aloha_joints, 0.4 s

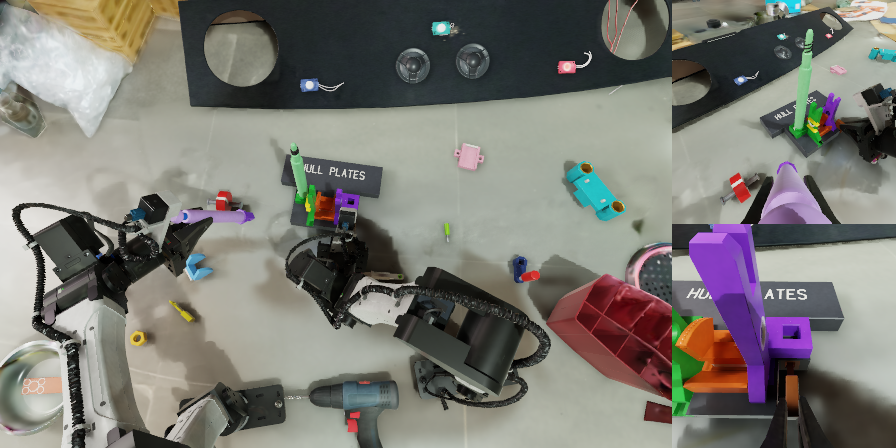R joints 52 108 41 11 55 50, 324 -43 38, 84 -26 -48, -29 -96 1, 8. L joints 25 78 54 -35 66 56, 325 211 224, 57 -74 -35, -79 -61 0, 22. Camera 87 17 829, 30 -5 -95, -15 -99 0
[0.433, 1.362, 0.942, -0.604, 1.154, 0.978, 0.23, 0.902, 1.890, 0.720, 0.189, 0.966, 0.874, 0.09]

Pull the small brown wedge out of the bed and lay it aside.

[0.433, 1.362, 0.942, -0.604, 1.154, 0.978, 0.00, 0.911, 1.900, 0.714, 0.171, 0.926, 0.878, 0.00]
